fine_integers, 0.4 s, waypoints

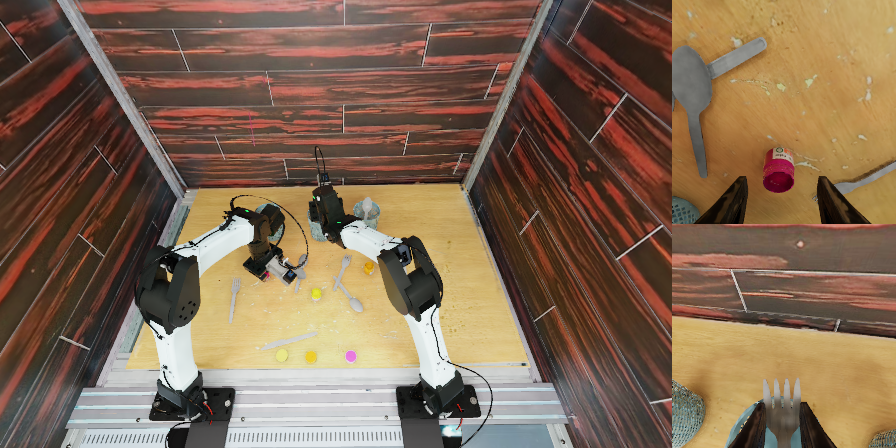R 557 -12 159, 88 21 -42, 21 -98 -5, 24. L 340 152 68, -2 1 -100, -83 55 2, 49. Camera -114 -63 881, 62 1 -78, -1 -100 -1
55702,-1170,15926,-25178,-2224,-15906,2441,33959,15222,6847,14790,-27613,-293,4891

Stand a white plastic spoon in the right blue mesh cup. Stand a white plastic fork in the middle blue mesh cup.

55616,-1185,15388,-24557,-1603,-16610,1878,33944,15229,6844,14856,-27589,-282,4984
